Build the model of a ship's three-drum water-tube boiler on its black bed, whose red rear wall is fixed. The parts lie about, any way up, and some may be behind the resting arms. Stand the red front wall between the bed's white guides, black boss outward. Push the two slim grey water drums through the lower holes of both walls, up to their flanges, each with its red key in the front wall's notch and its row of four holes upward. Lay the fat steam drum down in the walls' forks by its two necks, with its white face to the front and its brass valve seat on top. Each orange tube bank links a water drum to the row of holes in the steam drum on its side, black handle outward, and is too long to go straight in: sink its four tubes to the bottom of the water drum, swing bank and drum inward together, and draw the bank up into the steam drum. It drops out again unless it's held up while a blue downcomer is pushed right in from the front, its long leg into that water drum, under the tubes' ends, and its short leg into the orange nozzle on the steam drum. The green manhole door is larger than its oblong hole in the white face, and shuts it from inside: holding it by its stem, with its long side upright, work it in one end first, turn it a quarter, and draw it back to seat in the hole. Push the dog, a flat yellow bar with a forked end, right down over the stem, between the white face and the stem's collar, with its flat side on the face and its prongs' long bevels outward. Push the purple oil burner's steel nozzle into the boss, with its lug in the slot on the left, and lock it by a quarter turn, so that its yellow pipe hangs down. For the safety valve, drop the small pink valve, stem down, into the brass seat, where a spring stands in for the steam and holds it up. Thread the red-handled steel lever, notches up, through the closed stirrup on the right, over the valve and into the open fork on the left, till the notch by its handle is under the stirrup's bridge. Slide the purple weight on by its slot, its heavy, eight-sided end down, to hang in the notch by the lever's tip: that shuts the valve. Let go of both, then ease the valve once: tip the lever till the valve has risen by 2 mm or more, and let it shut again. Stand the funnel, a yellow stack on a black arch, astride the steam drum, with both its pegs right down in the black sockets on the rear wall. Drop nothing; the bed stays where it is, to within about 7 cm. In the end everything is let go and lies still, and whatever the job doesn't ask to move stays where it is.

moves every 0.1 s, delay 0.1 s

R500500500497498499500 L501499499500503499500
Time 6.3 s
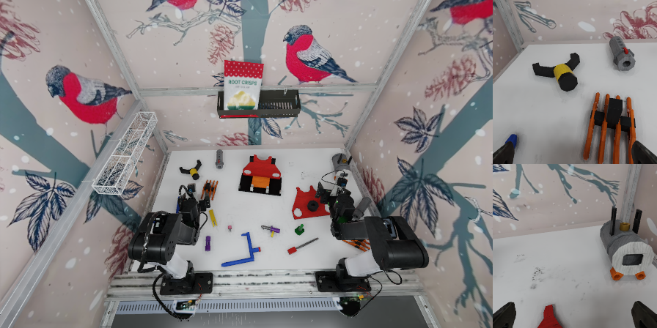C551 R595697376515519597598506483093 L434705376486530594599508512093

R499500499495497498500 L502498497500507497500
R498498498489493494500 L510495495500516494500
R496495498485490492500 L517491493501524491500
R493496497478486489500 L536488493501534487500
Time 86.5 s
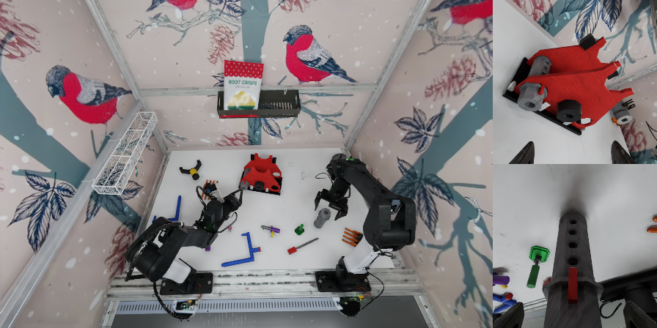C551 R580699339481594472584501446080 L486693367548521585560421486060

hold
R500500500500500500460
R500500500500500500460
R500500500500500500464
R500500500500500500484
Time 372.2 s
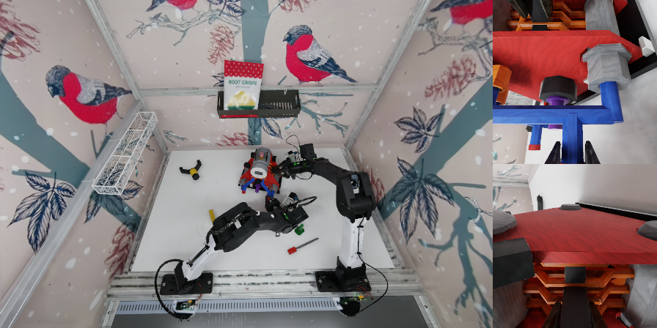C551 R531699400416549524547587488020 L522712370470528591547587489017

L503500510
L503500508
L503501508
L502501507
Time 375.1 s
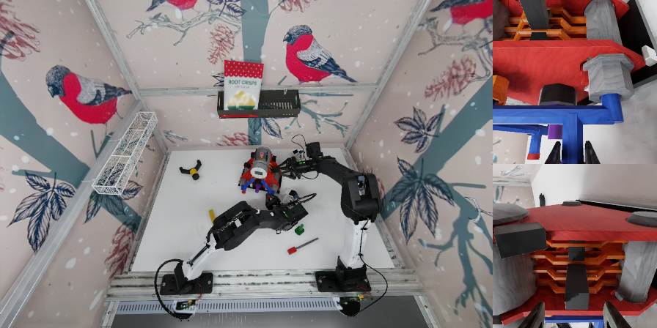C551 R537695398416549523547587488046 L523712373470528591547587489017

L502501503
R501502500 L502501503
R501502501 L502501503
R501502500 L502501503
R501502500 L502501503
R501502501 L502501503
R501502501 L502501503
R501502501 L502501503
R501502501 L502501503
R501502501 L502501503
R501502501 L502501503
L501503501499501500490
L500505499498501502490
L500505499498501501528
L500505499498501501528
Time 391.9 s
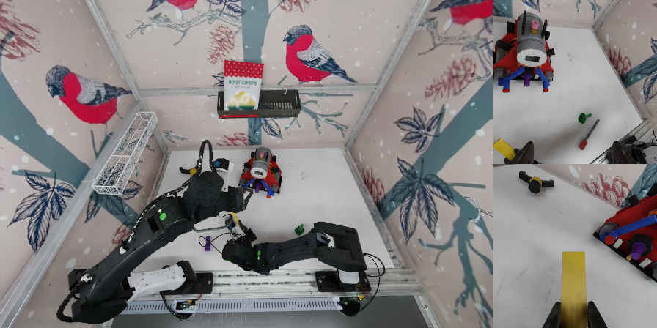C551 R485699334475534591588469536020 L492638334557557559582454465062

R498473497507502507490 L465570505448490508500
R495476497505502507490 L472564501449490508500
R495479497504501507490 L477557498451489507500
R495480496503501507490 L485543493456490506500
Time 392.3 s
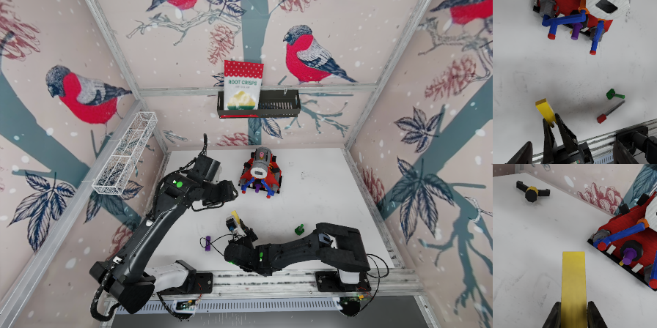C551 R486697334475530592589468534020 L481658341542584534589455499063

R495481496503501507490 L489535490460489506500
R495481496503501507490 L495527487469491505500
R495481496502501507490 L498522486476492504500
R495482496502501507490 L500516487484495502500
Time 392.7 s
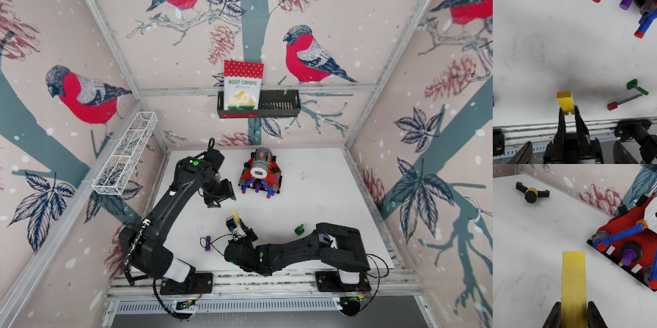C551 R486696334475529592589468534020 L478673343533594500591468525063

R495482496502500507490 L501515489489496502500
R495482496502500506490 L500512490492498502500
R495482496502501506490 L499510492493498502500
R495481496502501507490 L499505495495499501500
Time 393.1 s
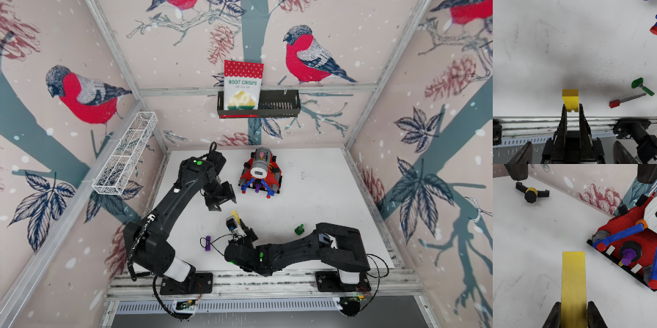C551 R486696334475529592589468534020 L478676341532594495590471531063

R495481496502501507490 L499504495495499501500
R495481496502500507490 L499505495495500501500
R495481496502500507490 L499505494495500502500
R495481496502501507490 L499505494495500502500
R494481496502501507490 L499505494495500502500
R494481496502501507490 L498505495495499502500
R494481496502500507490 L498505495495499502500
R494481496502501507490 L498505495495500502500
R494481496502500507490 L498505494495500502500
R494481496502500507490 L498505494495500502500
R494481496502501507490 L498505494495500502500
R494481496502501507490 L498505494495500502500
R494481496502500507490 L498505495495500502500
R494481496502500507490 L498505495495500502500
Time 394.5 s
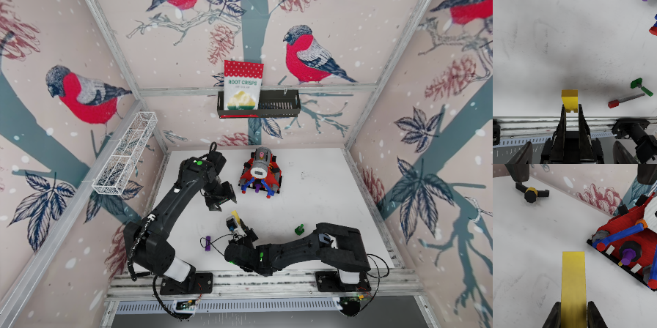C551 R487696334475529592589468534020 L478676341533594494590470532063

R494481496502501507490 L499503495496500501500
R494481496502501507490 L499502495497500501500
R494481496502501507490 L499501495497500501500
R494481496502500507490 L498501495497500501500
R494481496502501507490 L498501495
R494481496502500507490 L499501495
R494481496502501507490 L499501495
R494481496502501507490 L499501496
R494481496502500507490 L499501496
R494481496502500507490 L499501495
R494481496502500507490 L499501496
R494481496502501507490 L499501496
R494481496502501507490 L499501496
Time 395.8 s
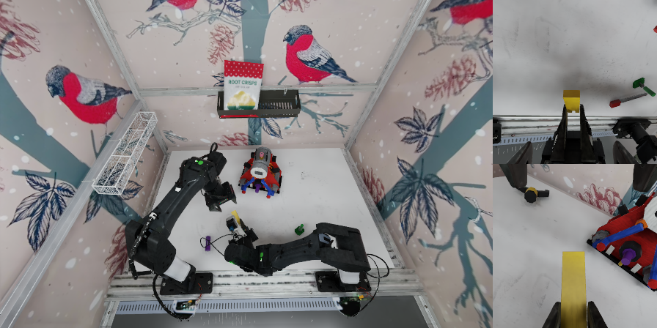C551 R487696334475529592589468534020 L478677341532594493590472532063

R494483496502501506490 L499501496
R495484497502501506490 L499501496
R495484498502501506490 L499501496
R495484498502501506490 L499500497
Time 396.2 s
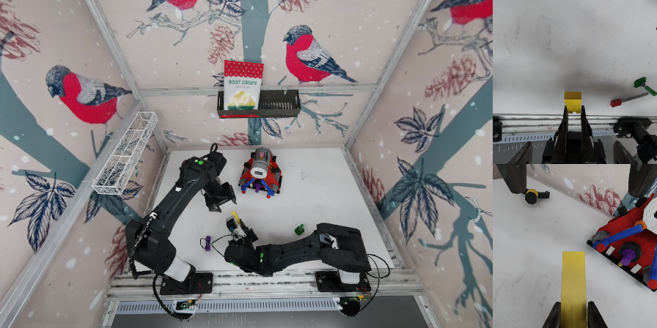C551 R486696333475529593589468534020 L478677340532594492591472532063

R495484498502501506490
R495484498502501506490
R495485498502501506490
R495486498501500505490
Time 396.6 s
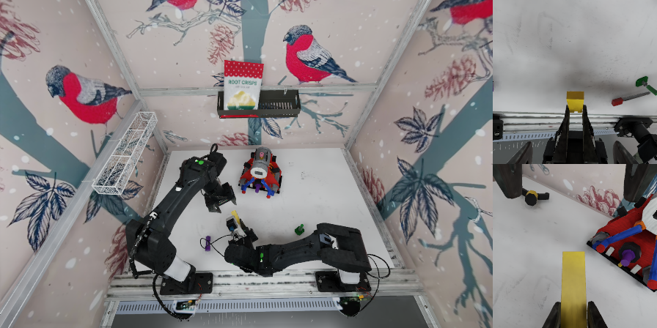C551 R486695333475528593589469533020 L478677340531594491591473533063

R495488498501500504490
R496488498501500504490
R495489498501500504490
R495489498501500504490
R496489499501500504490
R496489498501500504490
R496490498501500503490
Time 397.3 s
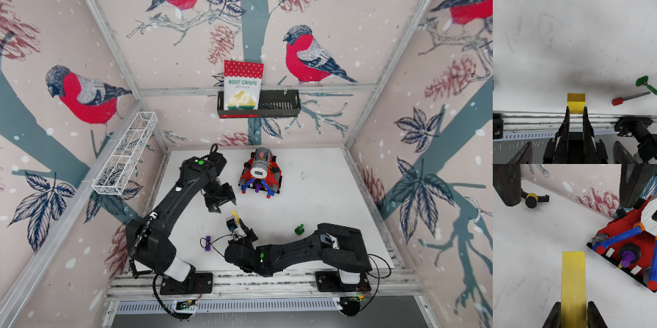C551 R486694333475527593590470533020 L477677340531594490591473533063

R496490498501500503490
R496491498501500503490
R496491498501500503490
R496490498501500503490
R496490498501500503490
R496490498501500503490
R496491498501500503490
R496491498501500503490
R496491499501500503490
R497491500501501503490
R497491500501501503490
R497492500501501503490
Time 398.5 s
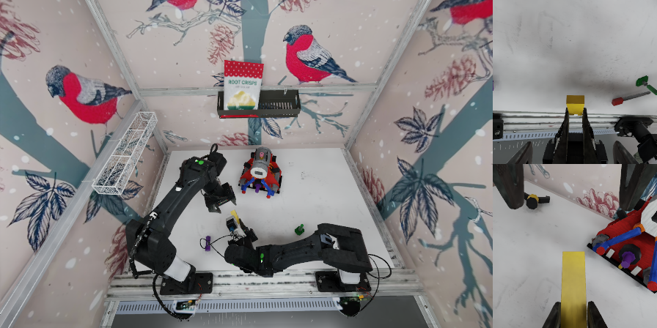C551 R486694333475527593590470533020 L477677340531594490591473533063

R496492500500500503490
R496492499500500503490
R496492499500500503490
R496492499500500503490
R496492499500500503490
R496492499500500503490
R497493499
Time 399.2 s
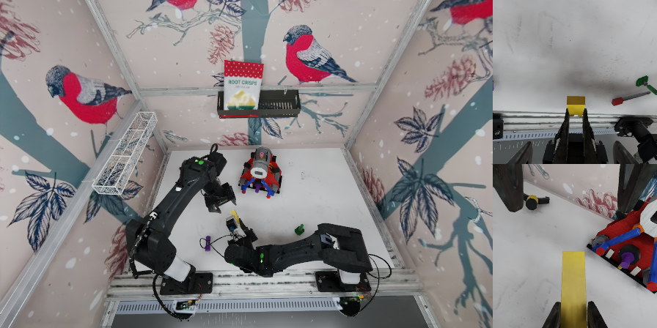C551 R486693333475526593590471533020 L477677340531594490591473533063

R498496500
hold
hold
hold
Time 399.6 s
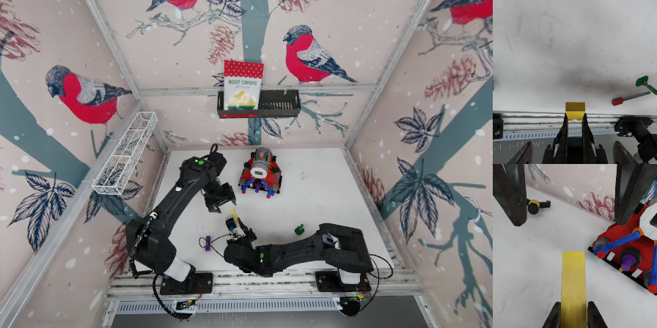C551 R485691333474526593590473533020 L478677340531594490591473533063

L503507501
L506514501
L508522501
L508527499500499499500
L507526500
L508523502
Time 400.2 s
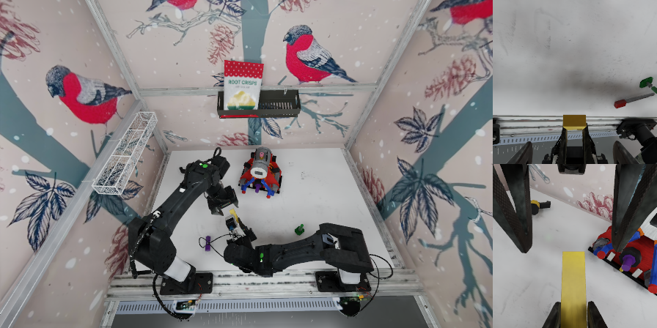C551 R485691333474526593591473533020 L479683339531594489591474532063

L508518502503499499500
L507515502503499499500
L504510502
L501506502
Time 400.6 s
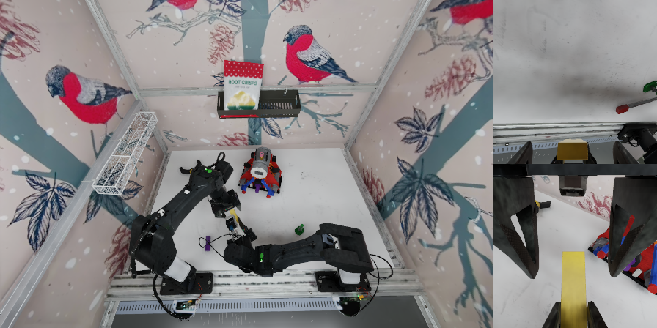C551 R485691333474526593590473533020 L482688339532594490591473532063

L500503501
L499503499
L498503498
L498503498
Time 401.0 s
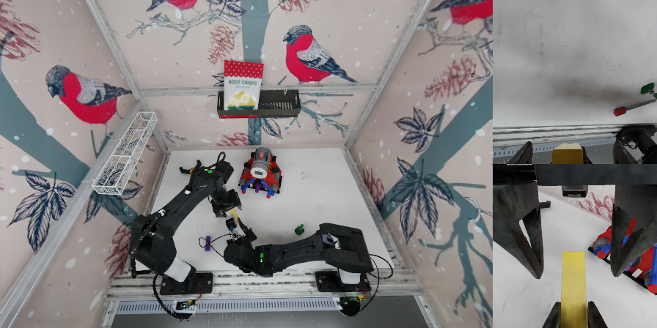C551 R485691333474526593590473533020 L482689340532594491590472532063

L498503498
L498503498
L498504498
L498503498
L498503498
L498502499
L498502499
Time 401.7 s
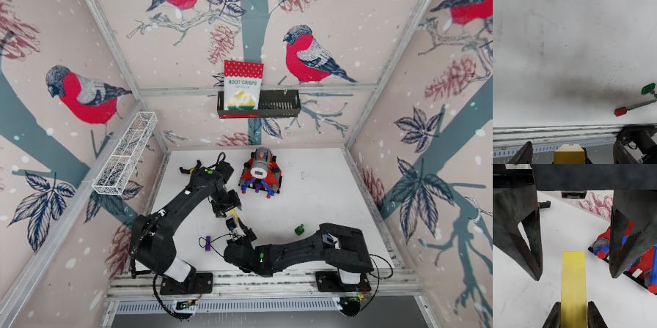C551 R485691333474526593590473533020 L482689339532594491590472533063

L498502499
L498502498
L498501498
L498501499
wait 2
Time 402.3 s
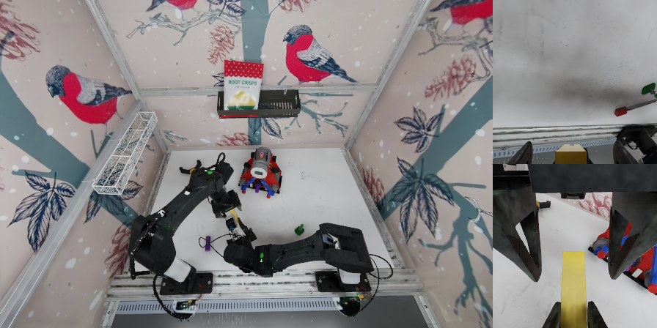C551 R485691333474526593590473533020 L482689339532594491590472533063

hold
L499501499500500500460
L499501499500500500460
L499501500500500500464
L500500500500500500485
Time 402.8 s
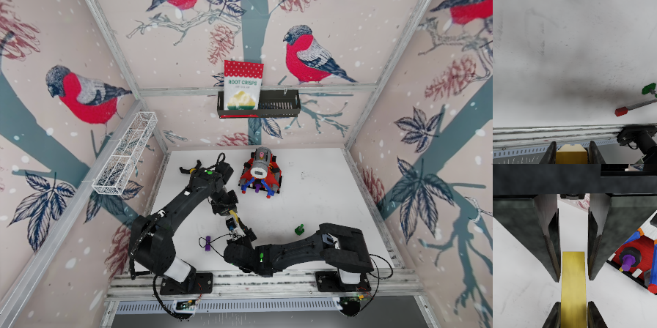C551 R485691333474526593590473533020 L482690339532594491590472533022

L500500500500500500490
L500500500500500500491
L500500500500500500491
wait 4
R500500500500500500525
R500500500500500500525
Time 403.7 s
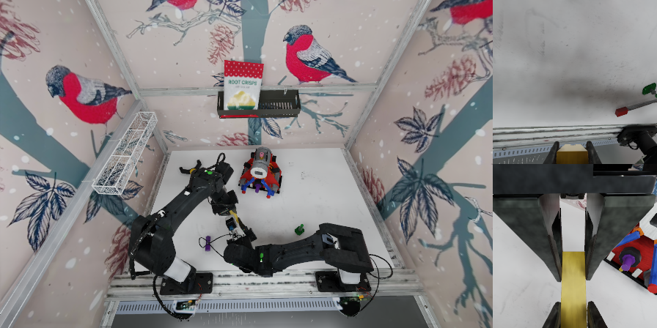C551 R485691333474526593590473533023 L482690339532594491590472533019

R500500500500500500518
hold
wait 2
R503497491
R506495482
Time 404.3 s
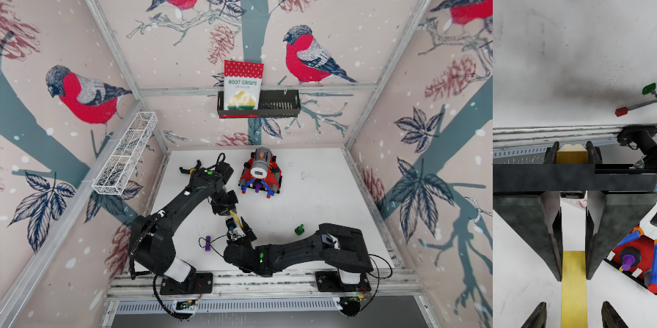C551 R485692333474526593590473533043 L482690339532594491590472533019

R509492472
R512487465
R514484473
R515482483500503503500
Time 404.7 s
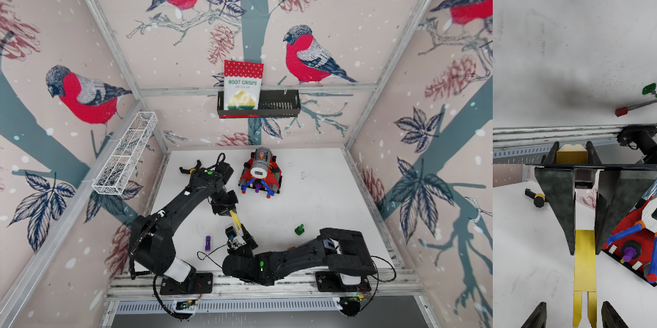C551 R486693324473527592589470535043 L482690339532594491590472533019

R522486496496506503500 L501501507
R527490503491507502500 L501501514
R544495507482512503500 L501486517509499492490
R558500511473515504500 L500470520518498484490
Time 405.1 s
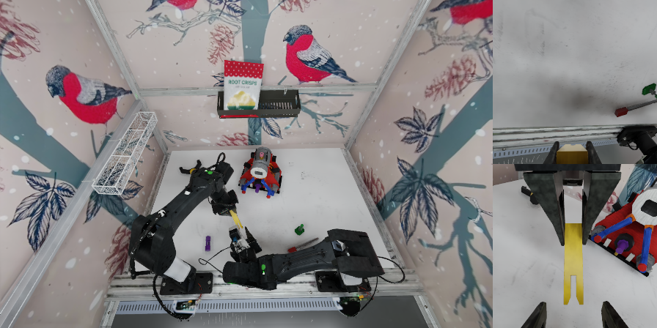C551 R490691322476531592591474532043 L482690340533594491590472533019

R571506514465521506500 L489453526527497475490
R579511513459526506500 L480442531534498470490
R578515508457529508506 L473450540531499473490
R576517503456530509506 L473461543527502477490
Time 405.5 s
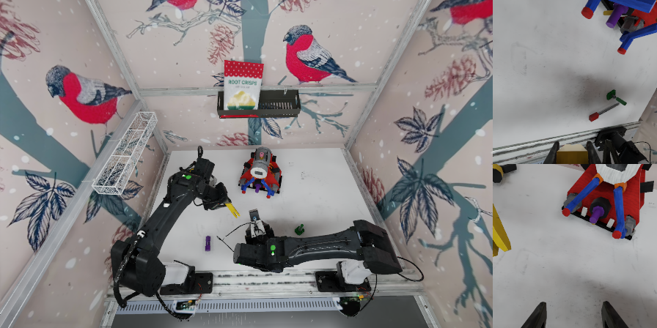C551 R508690328491556582598491517045 L476677347552584517578445530019

R572517499457532510507 L479475541521506483490
R568515496458533511500 L483482536518507486490
R562512493460533513500 L490487528514507490490
R558511491462533514500 L494487523512507492490
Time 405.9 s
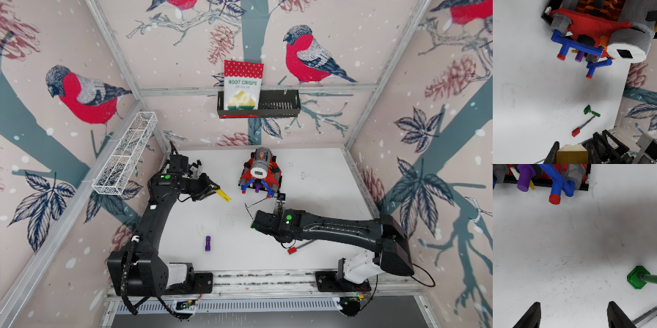C551 R529694334506583556598505482053 L466670358564570532567429522019

R553508489464533516500 L499488516510506494490
R548507488465533516500 L501489512508505496490
R540504487469530516500 L502489510507504497490
R533502486472527515500 L501491509506503498490
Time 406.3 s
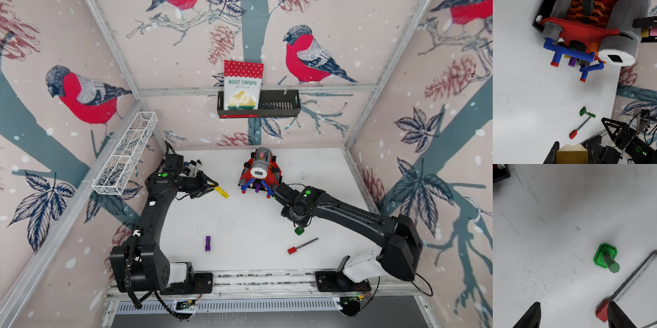C551 R547697337508597524582508443053 L465669361568565533564425517019

R524501485476522514500 L500491510506502499490
R519500485479518512500 L500492510506502499490
R511502484484512509500 L500492510505502499490
R507505485487508506500 L500492510505502499490
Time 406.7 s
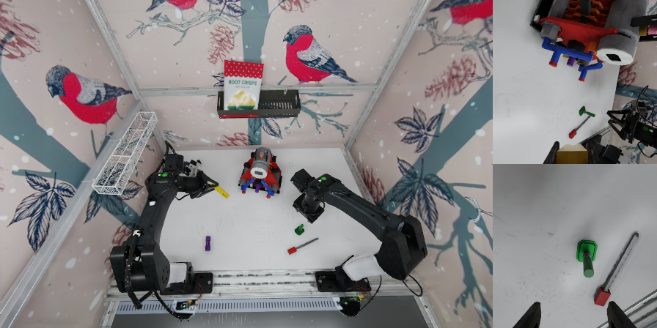C551 R556698338498600505563505423053 L465669361569565533563424516019

R502514484490504504500 L500492509505502499490
R500525484492502503500 L500492509505502499490
R500528485493501501500 L500492509505502499490
R499525488494501501500 L500492509505502499490
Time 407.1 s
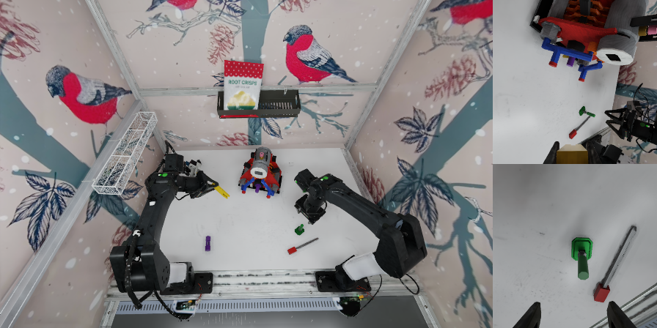C551 R557701336494600499559503419053 L465669361569565533563424516019

R498514492496501502500 L500492509505502499490
R499508492497500502500 L500493509504502499490
R500505490497500501500 L500496506503501499490
R501504489496500501500 L500498503
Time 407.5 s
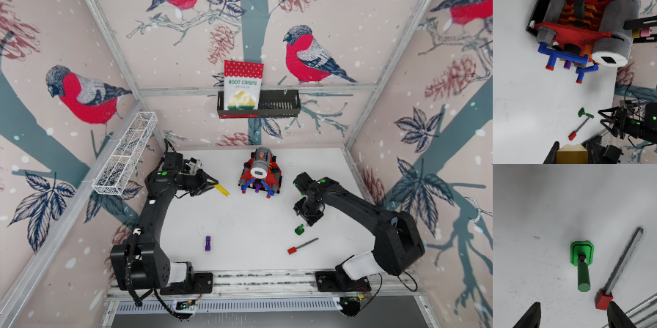C551 R557705336494600499559503419053 L465667362569563534563424513019

R502504488495500500500
R503503488495500500500
R502503487495500500500
R502503487495500500500
R502503487495500500500
R503504487495500500500
R503503488495500500500
R503503488496500500500
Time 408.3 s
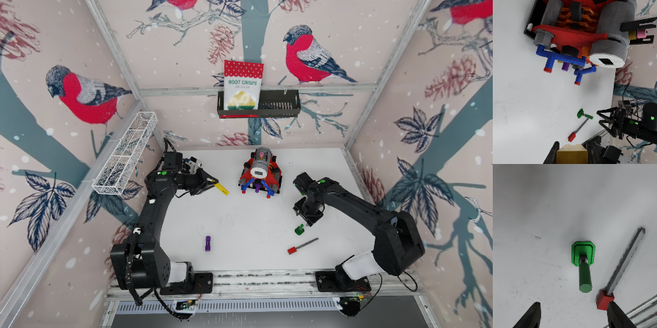C551 R556706336493600499558503419053 L465667363570562535563423511019

R502502489496500500500
R502502489496499500500
R502502490496500500500
R502502490496500500500
R502502490496499500500
R502502490496499500500
R502502490496499500500
R502502490496500500500
R502502490496500500500
R503501491497500500500
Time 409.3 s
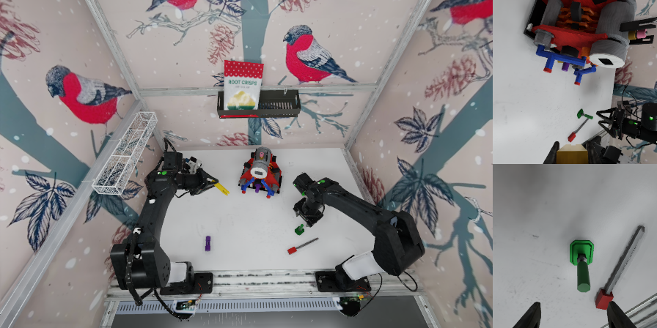C551 R556706336493600498558503419053 L465667363570562535563423511019

R503501491497499499500
R503501492
R503501492
R503501493
R503508493
R504514493497501499500
R503520494
R501522497
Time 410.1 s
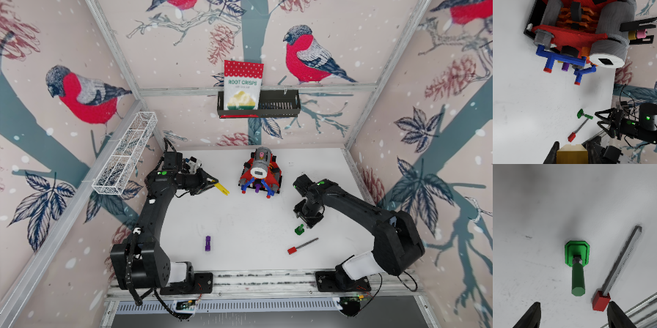C551 R557708334493600496558501419053 L465667363570562535563423511019

R500521499
R499520500
R499517500
R499515500
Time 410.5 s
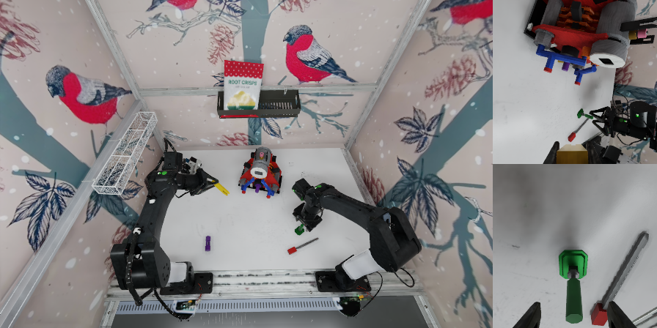C551 R557714333494600495558499419053 L465667363570562535563423511019

R499510499
R499506498
R500503498
R501503497
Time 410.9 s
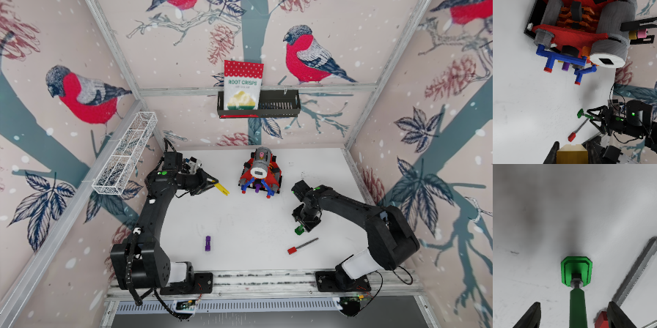C551 R557717334494600496558500419053 L465667363570562535563423511019

R501503496
R501503496
R501503495
R501503495
R501503495
R502503495
R502503495
R502502496
